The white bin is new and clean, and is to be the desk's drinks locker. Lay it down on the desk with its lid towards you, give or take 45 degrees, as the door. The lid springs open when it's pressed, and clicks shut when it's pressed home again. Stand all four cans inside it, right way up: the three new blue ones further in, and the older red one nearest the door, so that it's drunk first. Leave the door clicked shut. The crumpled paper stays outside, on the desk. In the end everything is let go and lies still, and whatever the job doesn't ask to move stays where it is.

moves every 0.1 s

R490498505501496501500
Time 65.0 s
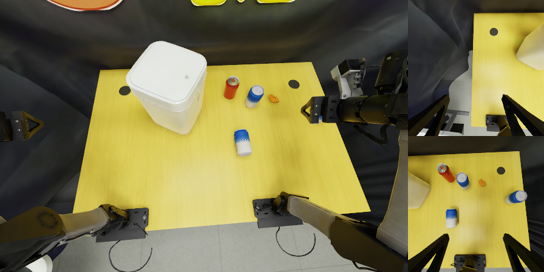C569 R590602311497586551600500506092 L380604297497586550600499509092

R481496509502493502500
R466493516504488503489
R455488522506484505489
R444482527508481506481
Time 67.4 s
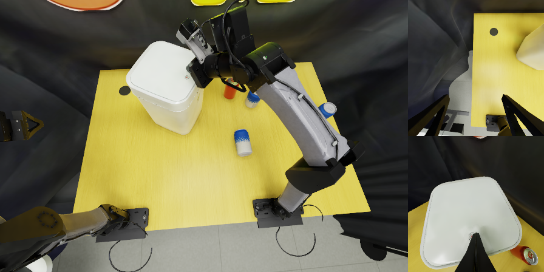C569 R492597343435559547559500581000 L380604297497586550600499509092

R490497504503498502500
R491498504503498502500
R491499503502498502500
R492498502
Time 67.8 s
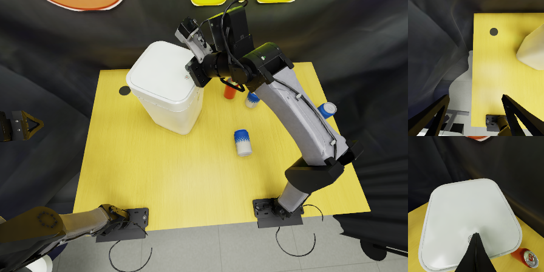C569 R491597344434558548559500581000 L380604297497586550600499509092

R494499501
R496498500
R498497499
R499497499
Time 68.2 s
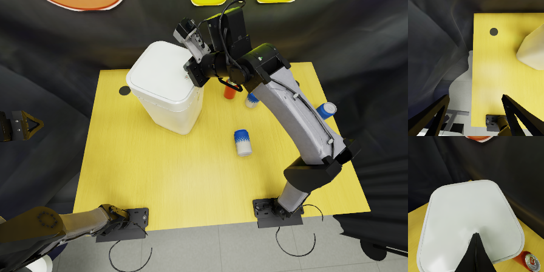C569 R490598345433557548558499582000 L380604297497586550600499509092

R499497499
R500498499
R500498499
R500498499
hold
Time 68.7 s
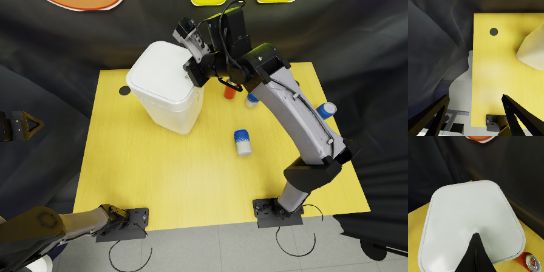C569 R490597344433557547557499582000 L380604297497586550600499509092

hold
hold
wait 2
R501504500
R501507500
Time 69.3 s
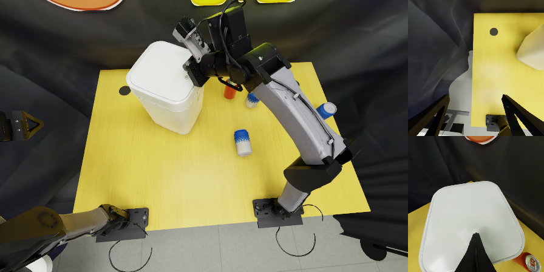C569 R490597344433557547557499582000 L380604297497586550600499509092

R501509500
R501511500
R502509499
R502506499
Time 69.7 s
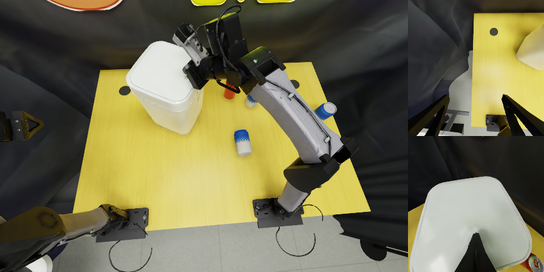C569 R489602345434559546557500582000 L380604297497586550600499509092

R503503498
R503500497
R505501496
R506503494
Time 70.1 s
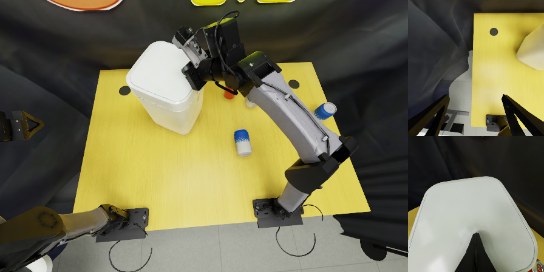C569 R488603346432556547557499582000 L380604297497586550600499509092

R507506494
R507508493
R507511493
R508514493498501498500
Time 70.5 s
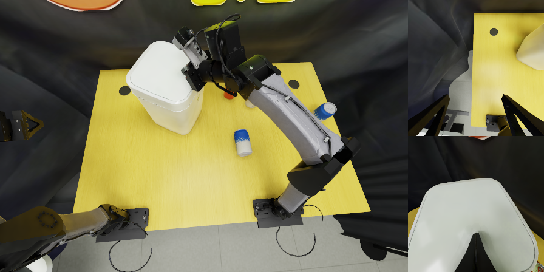C569 R488603346431554549557499582000 L380604297497586550600499509092

R508516493498501497500
R508518493497501496500
R508521493496501496500
R508523493496501496500
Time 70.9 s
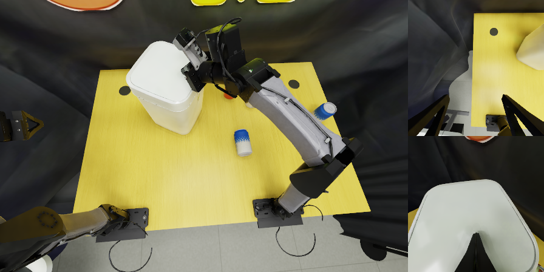C569 R488603346430552550557498582000 L380604297497586550600499509092

R509526492495501495500
R509528492494501494500
R509530492493501494500
R509533492493501494500
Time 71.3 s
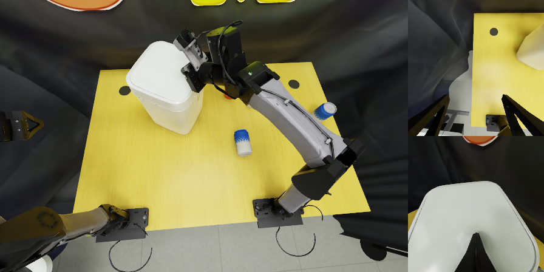C569 R487603346429549551557497582000 L380604297497586550600499509092

R509536491492501493500
R500500500500500500500
hold
hold
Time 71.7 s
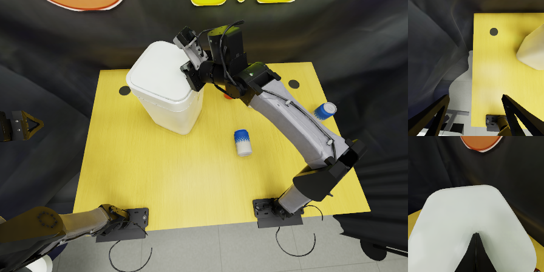C569 R487601347428546552557496582000 L380604297497586550600499509092

R501508499
R502513499497500498500
R502514499497500498500
R503512497496500496500
R504510496494500495500
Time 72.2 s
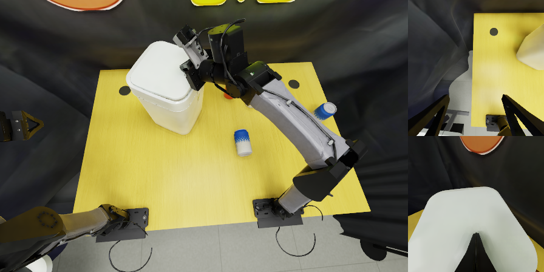C569 R487600347428546552557496582000 L380604297497586550600499509092

R508504493492501493500
R511499489490501491500
R520497481488501488500
R527500474487502486500
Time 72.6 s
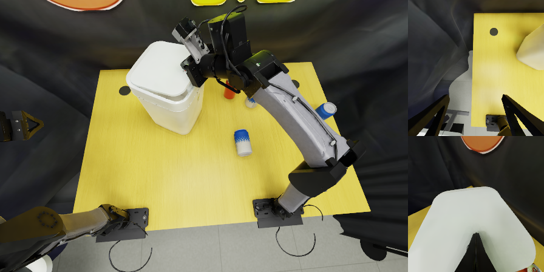C569 R489596345430552549556498583000 L380604297497586550600499509092

R536508467485502483514
R542513463484503481509
R546512459485503479525
R549508456487503479518
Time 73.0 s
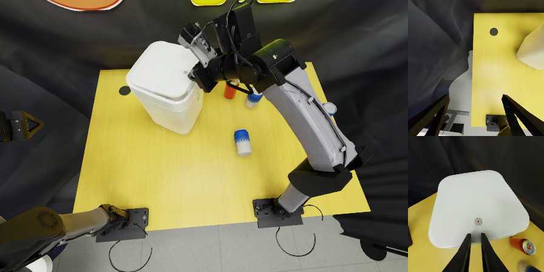C569 R496597336438567542556500583023 L380604297497586550600499509092

R534499457496501482530
R518492457505498485520
R491479466516495493530
R474471477524494499521
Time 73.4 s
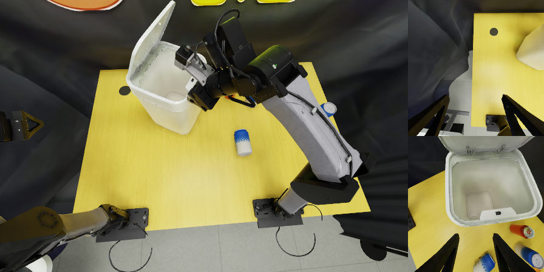C569 R496601323447576537550493586063 L380604297497586550600499509092

R465471488527495503512
R460472497528496505500
R463479501525497503500
R465484504522499502500
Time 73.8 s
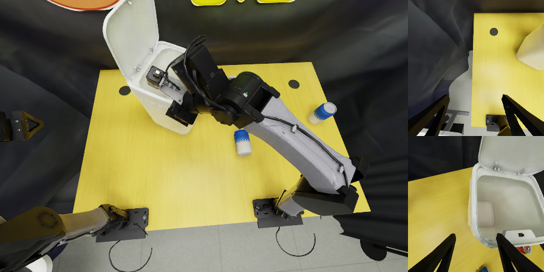C569 R482601317444570544540476589069 L380604297497586550600499509092

R474494509515501500500
R479507514509503497500
R489507516505504498500
R496494514506504501500
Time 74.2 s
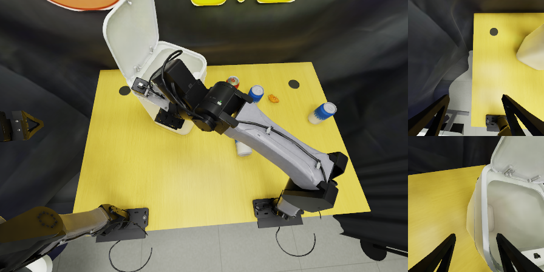C569 R475608318448572546537470588069 L380604297497586550600499509092

R501481509506504504500
R502476508507503505500
R502476507507503505500
R502476507506503505500
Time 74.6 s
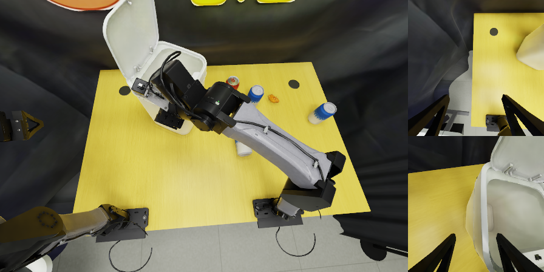C569 R475608318448571548537469587069 L380604297497586550600499509092

R502477506506503505500
R501480504505502505500
R502487502503501503500
R503490500
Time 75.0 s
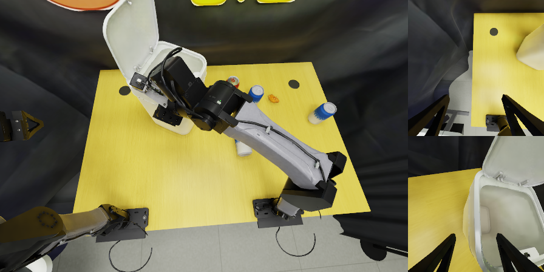C569 R474605320447568551540466585069 L380604297497586550600499509092

R503491499
R503492498
R503493499
R502496499
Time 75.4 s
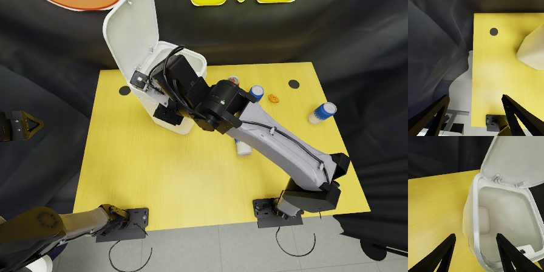C569 R475603320446567552540466585069 L380604297497586550600499509092

hold
R500502500
R500503500
R500503500
R500502500
R500502500
R500502500
R500503500
R500503500
R500503500
R500502500
R494509504498501497500
R489516508497503495500
